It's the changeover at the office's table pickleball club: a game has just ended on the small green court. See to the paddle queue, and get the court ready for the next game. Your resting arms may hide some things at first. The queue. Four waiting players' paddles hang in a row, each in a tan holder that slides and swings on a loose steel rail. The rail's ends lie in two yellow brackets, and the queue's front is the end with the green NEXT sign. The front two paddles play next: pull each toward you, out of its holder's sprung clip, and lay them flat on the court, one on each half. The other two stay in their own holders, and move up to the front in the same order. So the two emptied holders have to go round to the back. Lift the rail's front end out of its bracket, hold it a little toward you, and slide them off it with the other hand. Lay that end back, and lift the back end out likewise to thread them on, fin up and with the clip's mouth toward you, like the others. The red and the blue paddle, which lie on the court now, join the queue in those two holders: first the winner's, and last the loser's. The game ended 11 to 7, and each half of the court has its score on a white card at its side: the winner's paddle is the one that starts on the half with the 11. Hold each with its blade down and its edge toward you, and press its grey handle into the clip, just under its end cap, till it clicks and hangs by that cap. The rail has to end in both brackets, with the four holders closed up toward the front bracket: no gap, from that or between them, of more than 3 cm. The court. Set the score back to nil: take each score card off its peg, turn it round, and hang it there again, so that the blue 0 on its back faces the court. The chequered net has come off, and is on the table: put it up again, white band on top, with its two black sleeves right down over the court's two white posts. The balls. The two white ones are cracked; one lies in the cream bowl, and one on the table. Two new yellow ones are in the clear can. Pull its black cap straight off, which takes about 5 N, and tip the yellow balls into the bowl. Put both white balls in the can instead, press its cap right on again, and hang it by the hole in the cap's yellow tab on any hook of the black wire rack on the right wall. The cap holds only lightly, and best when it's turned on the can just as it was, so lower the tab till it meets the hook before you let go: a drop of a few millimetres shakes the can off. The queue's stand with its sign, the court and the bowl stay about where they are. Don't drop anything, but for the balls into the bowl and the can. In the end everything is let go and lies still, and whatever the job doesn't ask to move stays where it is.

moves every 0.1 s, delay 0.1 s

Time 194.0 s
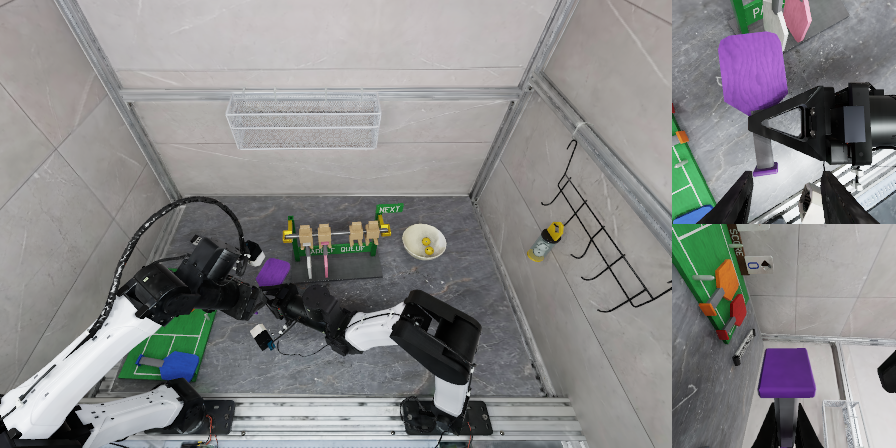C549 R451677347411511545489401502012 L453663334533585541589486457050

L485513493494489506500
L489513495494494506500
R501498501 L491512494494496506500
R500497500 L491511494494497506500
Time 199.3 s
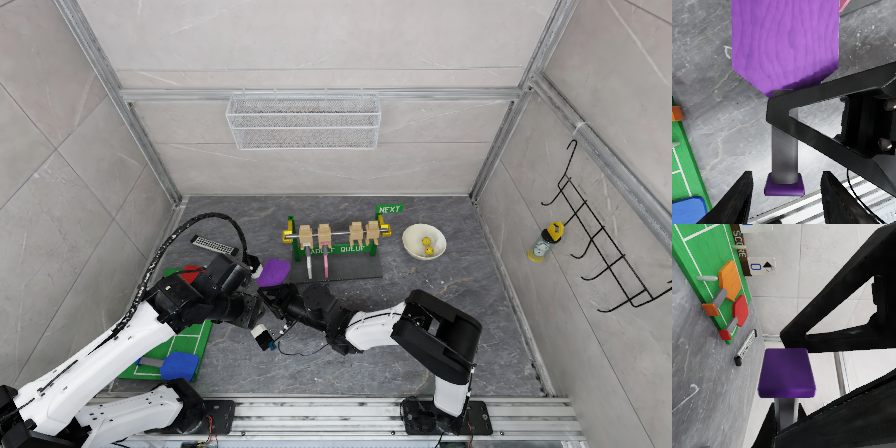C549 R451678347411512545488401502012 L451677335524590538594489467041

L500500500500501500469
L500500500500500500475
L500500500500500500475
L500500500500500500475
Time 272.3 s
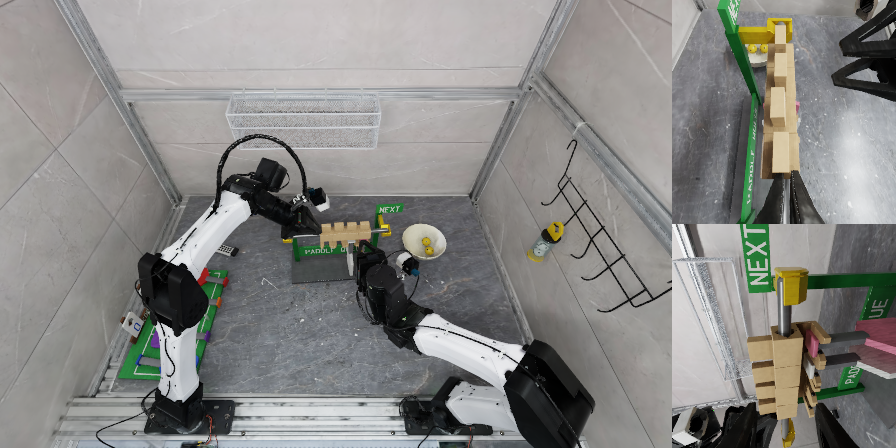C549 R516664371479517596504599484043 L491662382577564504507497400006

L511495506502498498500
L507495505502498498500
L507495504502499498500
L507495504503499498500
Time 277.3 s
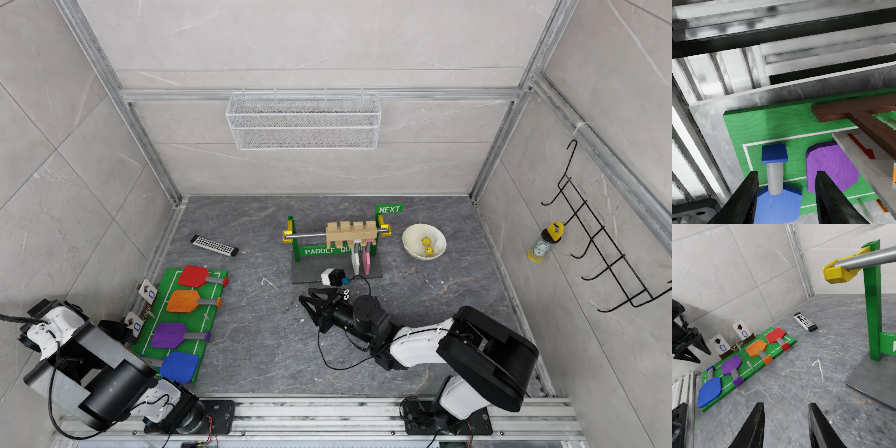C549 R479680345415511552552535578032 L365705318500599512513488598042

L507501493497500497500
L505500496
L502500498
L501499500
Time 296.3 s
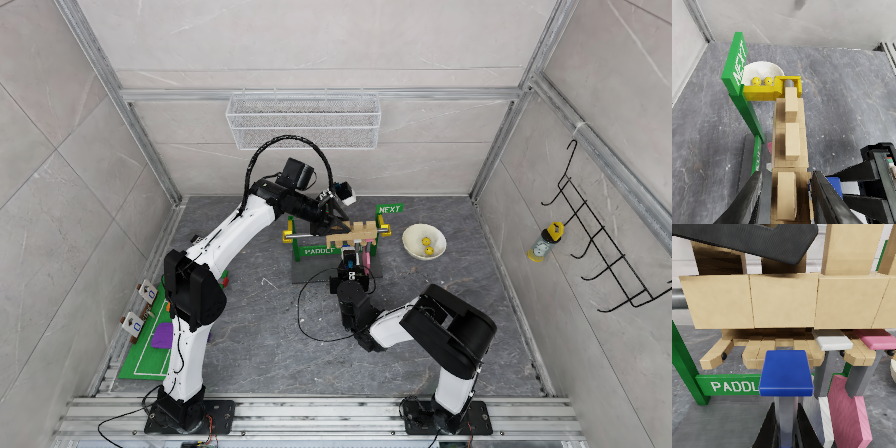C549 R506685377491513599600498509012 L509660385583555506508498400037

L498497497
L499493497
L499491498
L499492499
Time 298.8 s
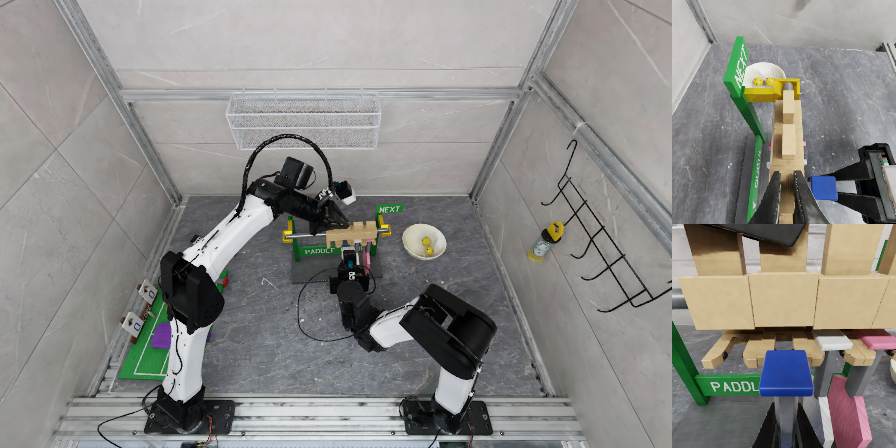C549 R506685377491513599600498509012 L508658385583556508510499400010

L501503499499501500491
L501503499500501500491
R500500503 L500503499
R499500505 L500503500
R498500508 L500503500
R499501509 L501503499
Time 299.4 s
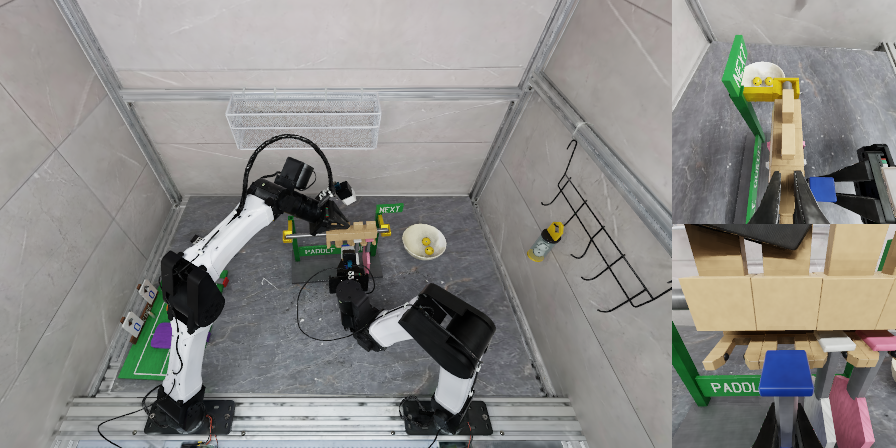C549 R505685378491512599600498509012 L508659384583556507509499400010

R500501507 L501502499
R499501507 L500503500
R498500508 L500503500
R498500508 L500503500
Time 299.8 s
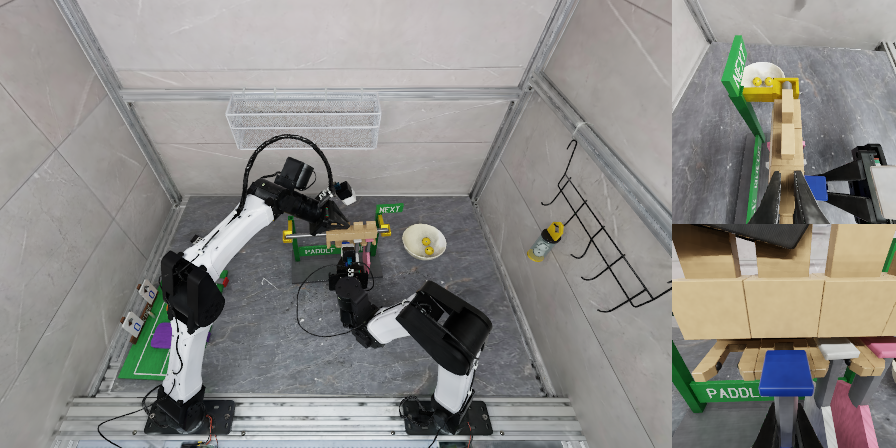C549 R505685380493512599600498507012 L508658384583556507509500400010

R498501508 L500503500
R497502508 L500503500
R497502507 L500502500
R498502508 L500502500
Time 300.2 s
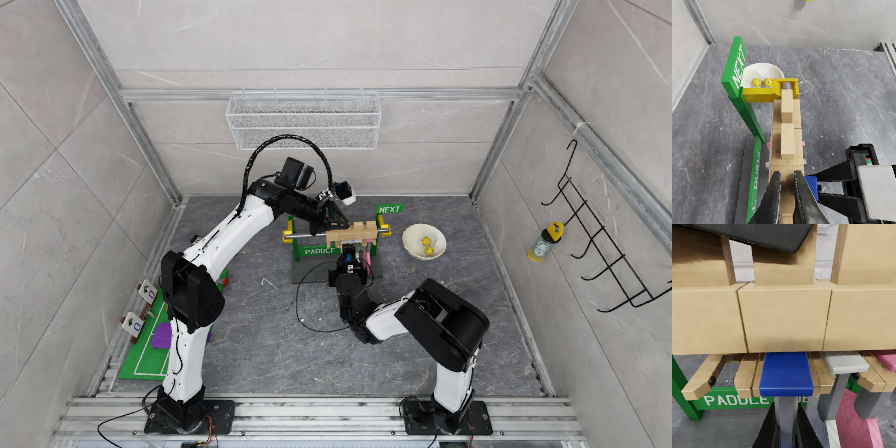C549 R505685382493512599600498507012 L508658384583555507508499400010

R498502509 L499503501
R498502509 L499502501
R497502508 L499503501
R497502508 L500502500
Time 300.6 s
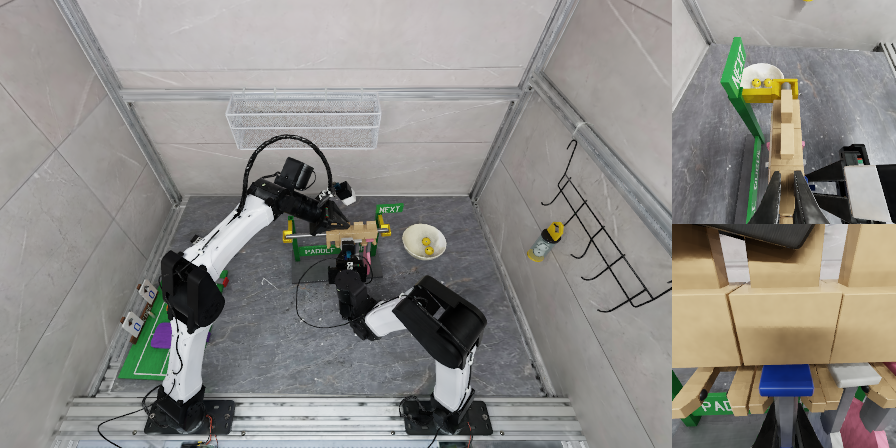C549 R505685385493512599600498507012 L508658384583555507508499400010

R498502508 L499502500
R498502506 L499502501
R497502502 L499502501
R497502501 L499502501
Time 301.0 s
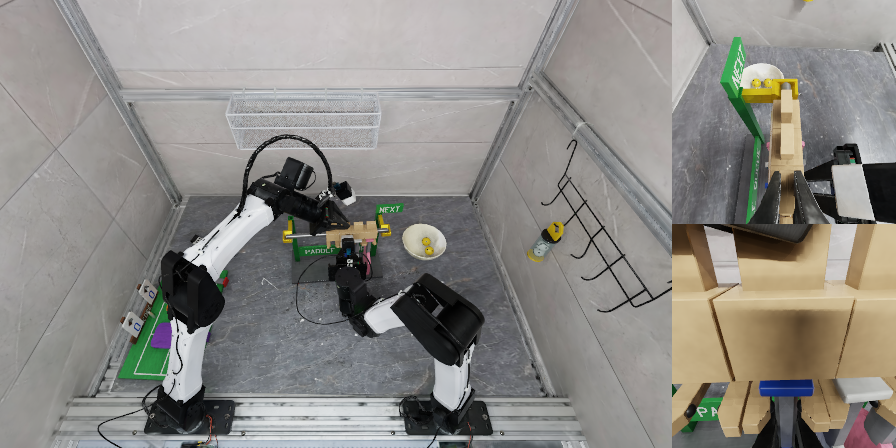C549 R505685387493512599600498507012 L508658384583555506508499400010

R497502501 L499502500
R497501501 L499502500
R498501501 L499502501
R499501501 L499502501
L499502501
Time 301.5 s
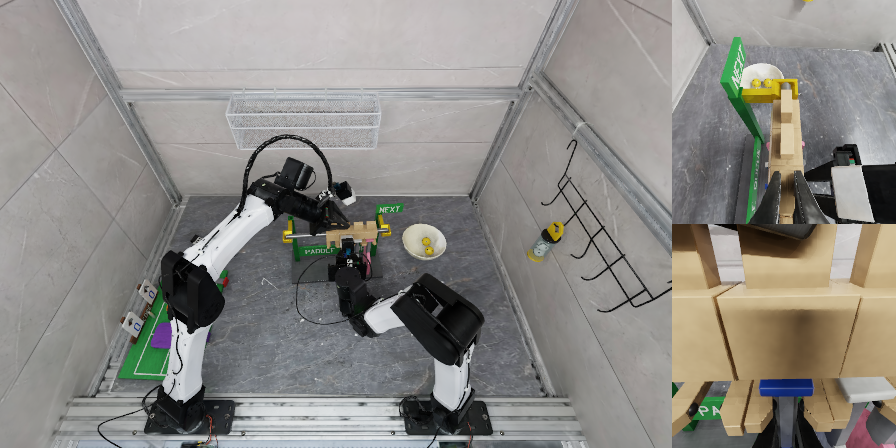C549 R505685387493512599600498508012 L508658384583555506508499400010

L500502500
L500502500
R499501501500499499514 L499502501
R499501501500499499513 L499502501
R499501500500500499511 L499502501
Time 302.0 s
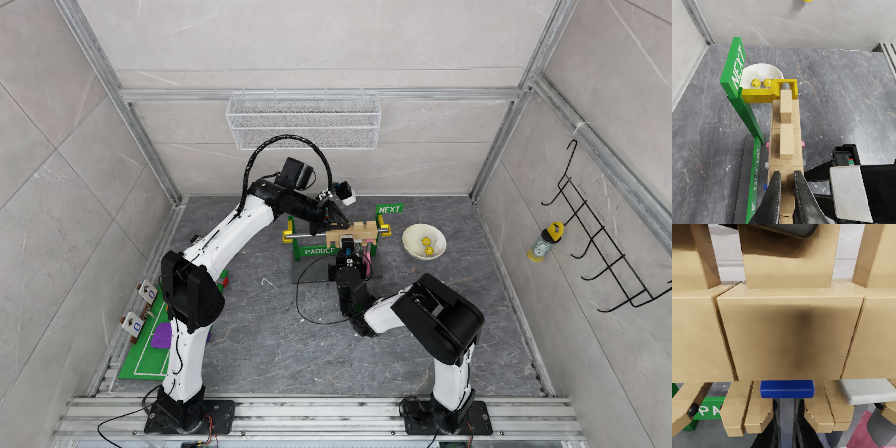C549 R505685387492512599600498508012 L508658384583555506508499400010

R500500499 L499502501
R501500498 L499502501
R501500498 L499502501
R503499477 L499502501499499501523
R506497457 L499502501499499501523
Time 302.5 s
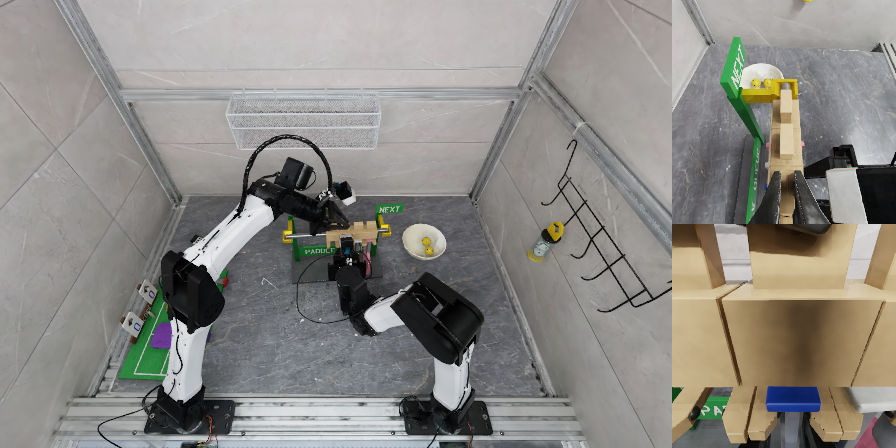C549 R504686387491512599599497510023 L508659384583555506508499400012

R504494443500498497500 L492483495498498502519
R502485442502496496500 L485457488497498500500
R495483457504491488500 L483447468490492503506
R488489467505486477500 L484448449484486506505
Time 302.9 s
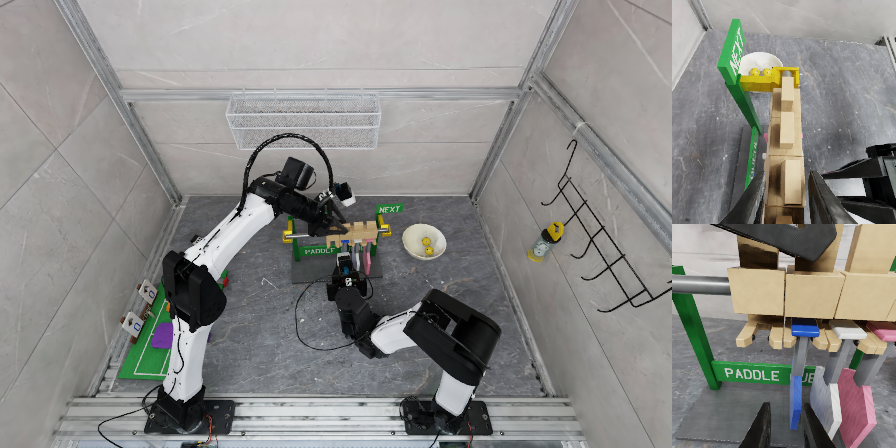C549 R503684371485513598598493516023 L507658384580560507511496401033

R481495474507481469505 L483458432477479509508
R475497475508476464505 L485456422476476510506
R471495474511473463505 L483459425476472510508
R468494473513471463500 L477467437476469511505
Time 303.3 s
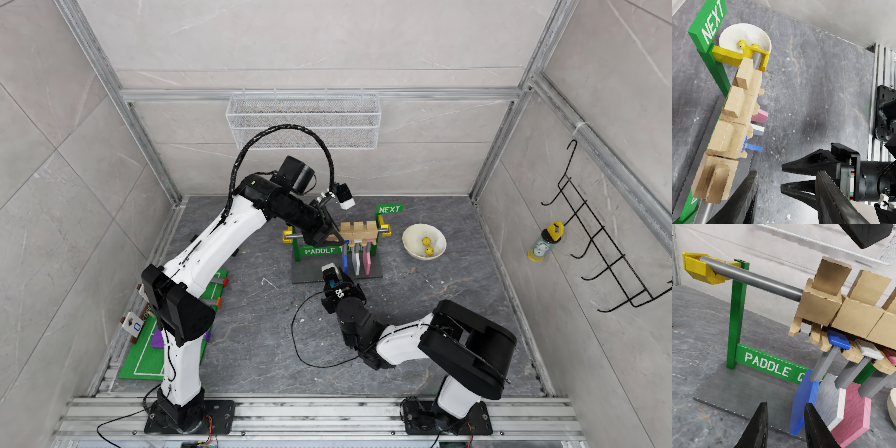C549 R498682365474513596591470529027 L503652370571570506528480406042

R467494472516469464500 L468483453475465512506
R466495471518469464500 L463494463475463513500
R466495470521468466505 L457503474477461514500
R466494469523468467505 L455507481479460513500
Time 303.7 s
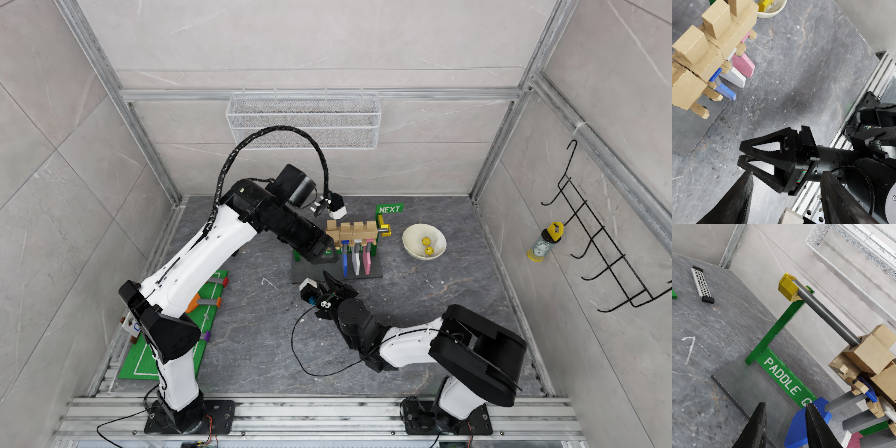C549 R489680359454514588564437544029 L497649355558581508558466426050

R466492468526468470505 L450513492482458513500
R465489468528468472500 L446518501484457513500
R464486468530468475500 L443521510487455513500
R463484469532468477500 L442523515490454512500
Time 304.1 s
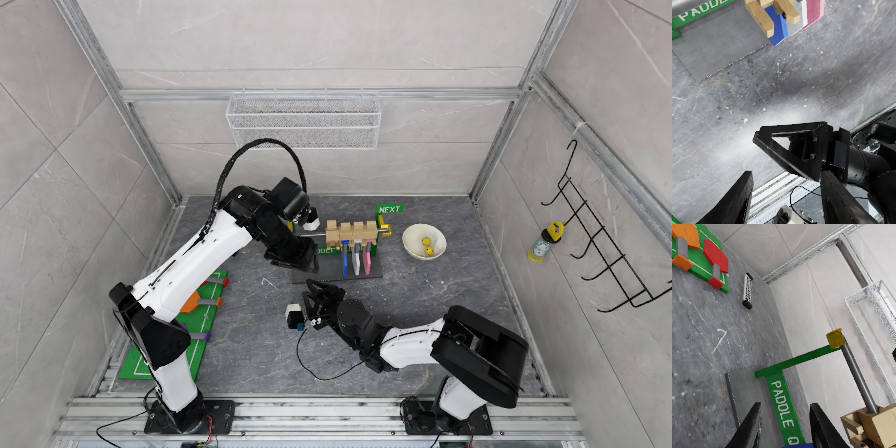C549 R479681351432516572521410539035 L481661353534594508590470468050

R462483468534467480505 L443524515493454512500
R463486468534467481505 L445523517496454512500
R473493474525476486500 L447521520500454512500
R484497482515484492500 L448522522503454512500
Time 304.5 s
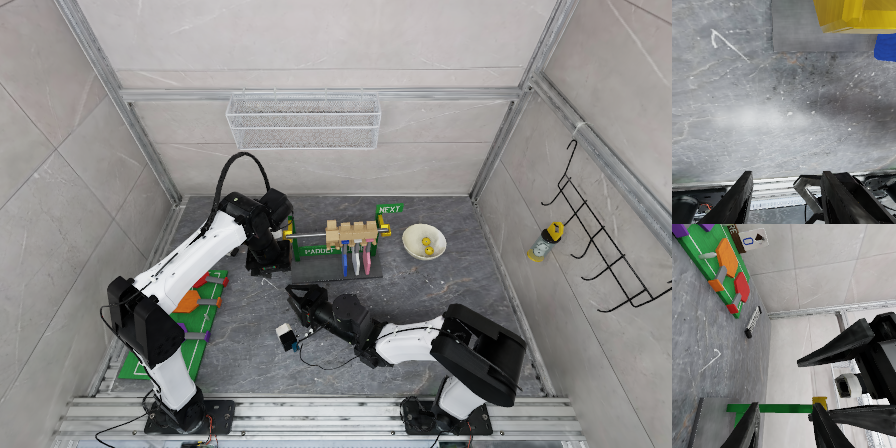C549 R468676345416512554494401512039 L462676358512599505598487514050

R493499488508491496500 L447524522505453513500
R495499491504494499500 L447525523507453514500
R496498494502496500500 L447525525510452514500
R497498495 L447528526511452515500
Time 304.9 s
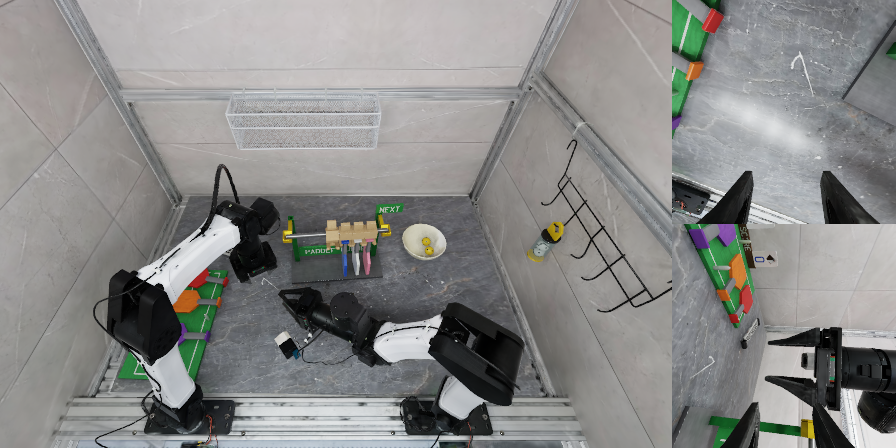C549 R466676342413512547487401502039 L447686363495600505586502551050

R498497496 L446533526512453516500
R498496497 L445535526514453516500
R499496498 L445534526517454517500
R499497499 L444531527520454517500
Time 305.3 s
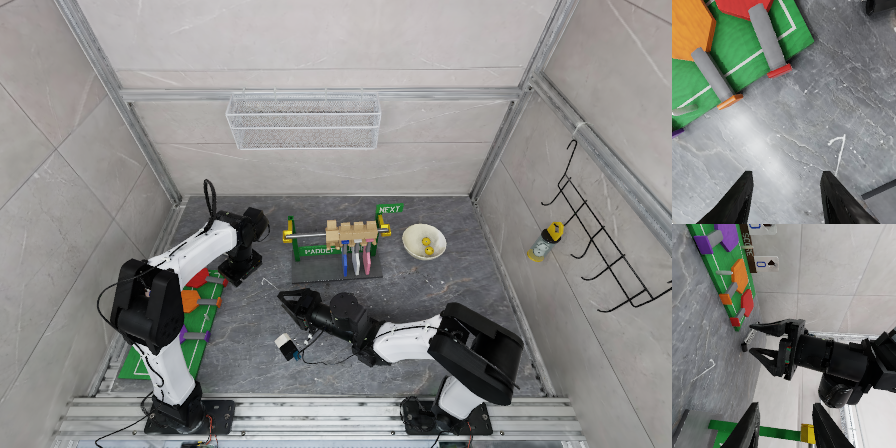C549 R466676341412513545487401501039 L427701369472596505549510587050

R500497500 L462517522516467513500
R500497500 L478503515512480508500
R500497500 L491492509509491504500
R500497500 L495489505506495502500
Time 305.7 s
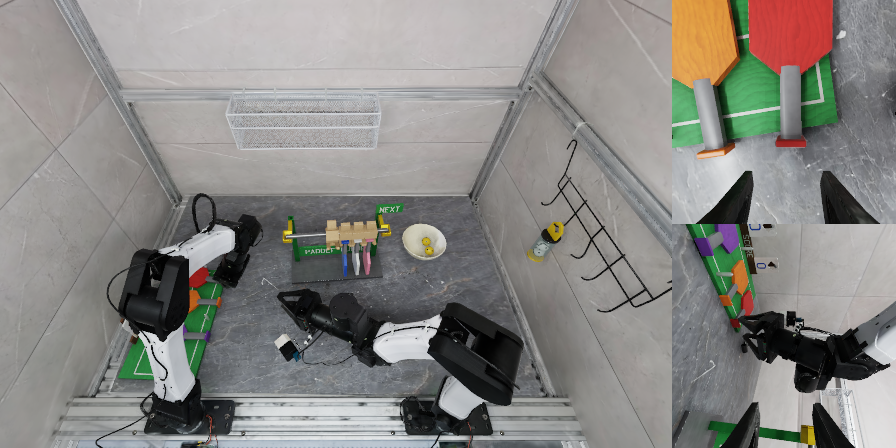C549 R465676341411513545487401501039 L416709374460591505520503598050

R500497501 L497490502503497502500
R501497501 L497490500502498501500
R501498501 L498490499
R501498501 L499491499
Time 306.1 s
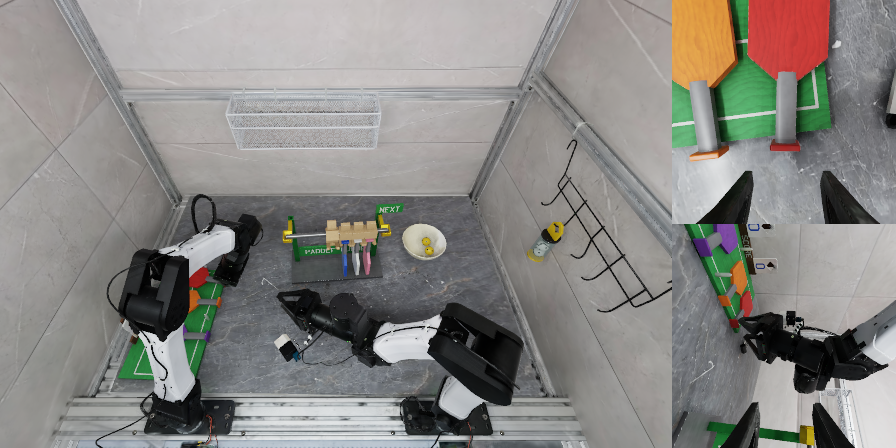C549 R465676340411512545487401501039 L415709375458590507516500599050

L500491500
L500492500
L500493502
L501496502
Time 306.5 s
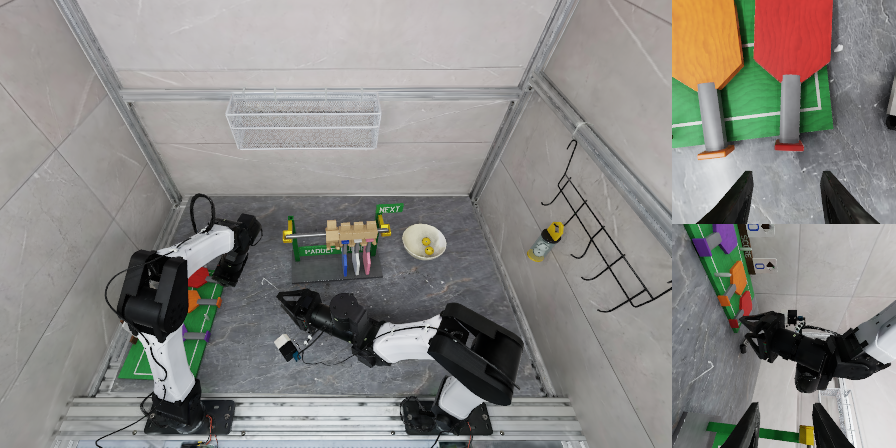C549 R465676340411512545487401501039 L415708374458590507516500599050

L501498502
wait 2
L499503501
L498505501501501500500
L498506501
L496509501
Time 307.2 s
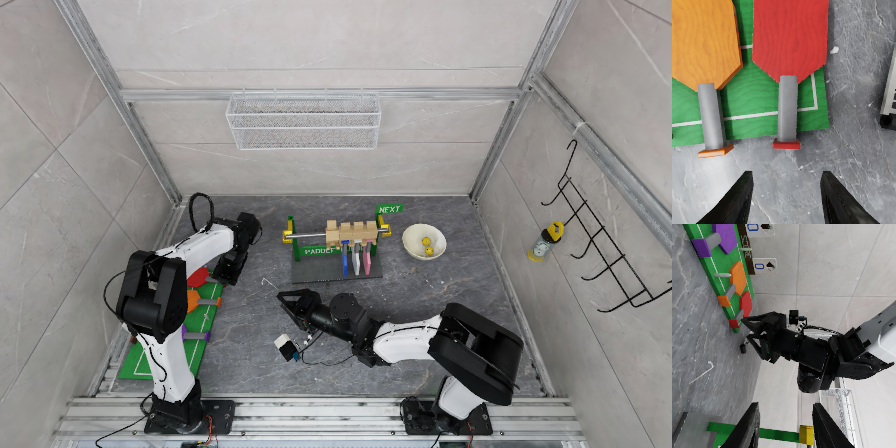C549 R465676340411512545488401501039 L415707375458590508516498599050

L494512499500502501500
L494513498
L493513498
L493513499499502501500
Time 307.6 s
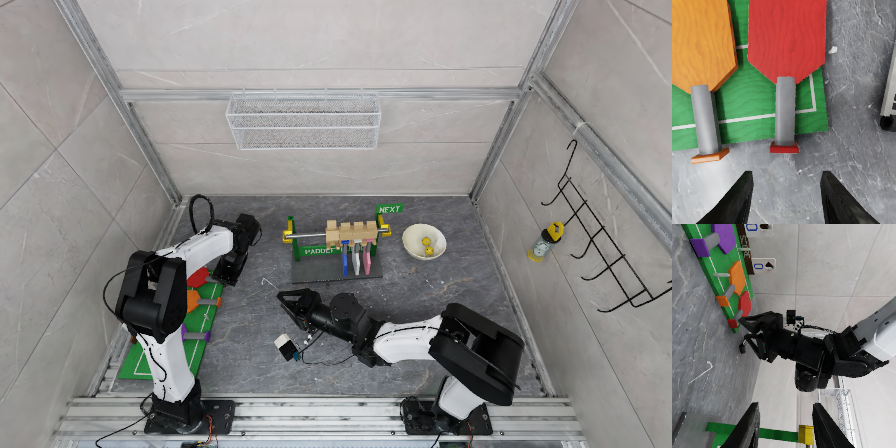C549 R465676340411511545488401501039 L415708375458590509517498599050

L493513498
L493514498
L494515498
L494515498
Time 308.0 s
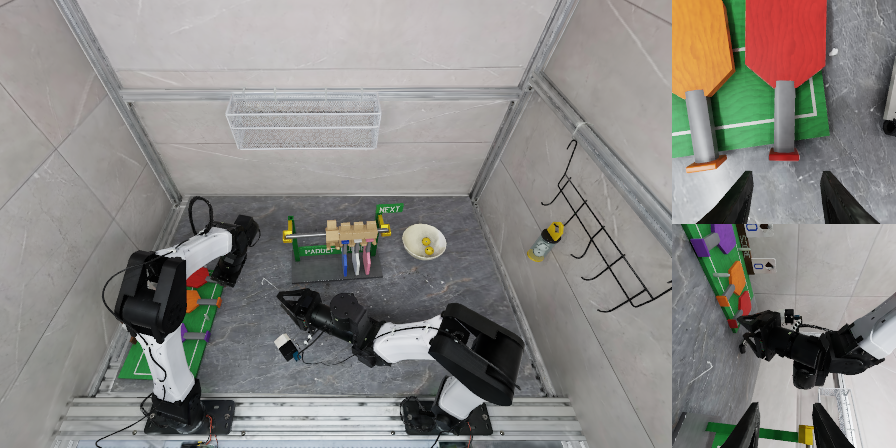C549 R465676340411511545488401501039 L414710375458590510517497598050

L494516498
L493518497
L493518497
L493520497
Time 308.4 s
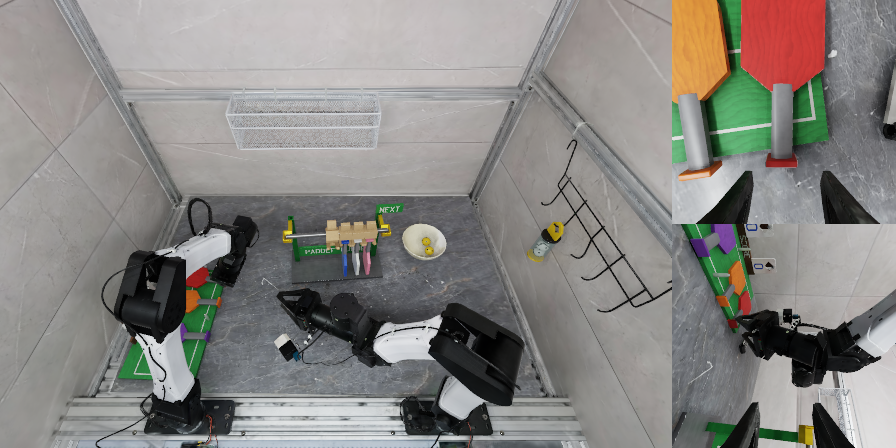C549 R465676340411511545488401501039 L413711376458590511518496598050

L493520497
L494521496497501501500
L495520495497501501500
L496518496497501501500
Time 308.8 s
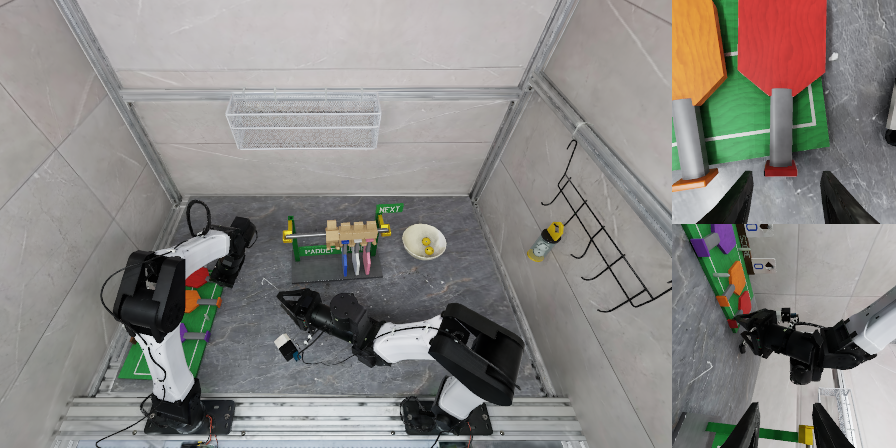C549 R465676340411511545488401501039 L412712376458590512518495598050

L496516496496501501500
L496516496496501501500
L496515495496501501500
L496515495496501501500
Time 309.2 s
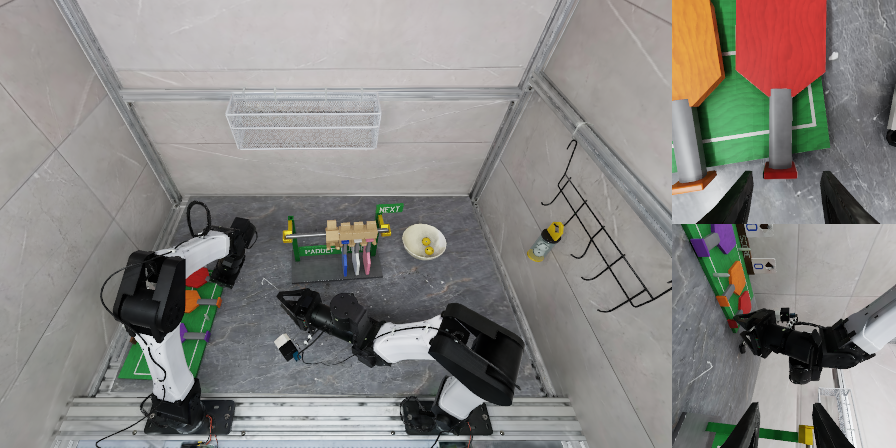C549 R465676340411511545488401501039 L412713376458590512518495598050

L497514495496501501500
L498510496
L499505498
hold
